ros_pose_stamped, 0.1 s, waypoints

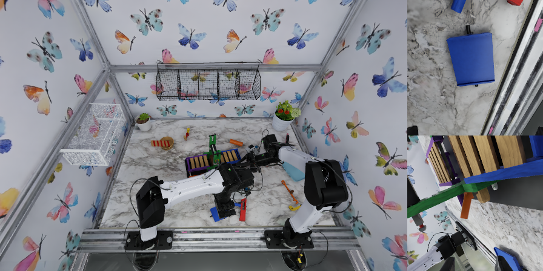R 306 -119 114, -1 86 -51, -26 -49 -83, 34. L 111 -5 136, -6 2 -100, -97 -25 5, 94. Camera -117 68 881, 63 0 -78, -1 -100 0
right_pose: {position: {x: 0.3056, y: -0.1187, z: 0.1139}, orientation: {x: -0.861, y: 0.111, z: 0.069, w: 0.492}}
right_gripper: {position: 0.0343}
left_pose: {position: {x: 0.1112, y: -0.0052, z: 0.1364}, orientation: {x: 0.789, y: -0.614, z: -0.029, w: 0.008}}
left_gripper: {position: 0.0936}

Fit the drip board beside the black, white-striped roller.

right_pose: {position: {x: 0.3050, y: -0.1183, z: 0.1139}, orientation: {x: -0.863, y: 0.109, z: 0.065, w: 0.488}}
right_gripper: {position: 0.0345}
left_pose: {position: {x: 0.1083, y: -0.0076, z: 0.1405}, orientation: {x: 0.829, y: -0.559, z: -0.012, w: -0.003}}
left_gripper: {position: 0.0948}
